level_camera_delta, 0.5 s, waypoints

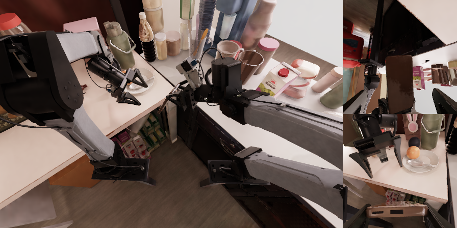R -2 382 320, -84 36 40, 48 19 85, 75. L -134 420 344, 71 69 -14, 19 1 98, 91. Camera 558, -3 86 51, 100 4 0

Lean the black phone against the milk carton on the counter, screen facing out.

R622474560463581492485 L484503503501498502501
